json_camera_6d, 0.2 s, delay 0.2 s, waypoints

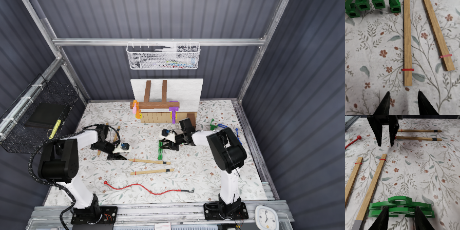R -56 168 926, -88 31 37, -1 -77 63, 34. L -263 229 912, 64 51 58, -9 80 -60, 34. Camera 891, 0 -64 -77
{"right": {"position": [-0.056, 0.168, 0.926], "rotation": [-0.479, -0.553, -0.681, -0.005, -0.774, 0.633], "gripper": 0.034}, "left": {"position": [-0.263, 0.229, 0.912], "rotation": [0.763, -0.332, -0.556, -0.089, 0.797, -0.598], "gripper": 0.034}}

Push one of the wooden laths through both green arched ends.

{"right": {"position": [-0.055, 0.171, 0.928], "rotation": [-0.491, -0.562, -0.666, -0.008, -0.761, 0.649], "gripper": 0.000}, "left": {"position": [-0.261, 0.241, 0.909], "rotation": [0.759, -0.365, -0.539, -0.080, 0.769, -0.634], "gripper": 0.034}}
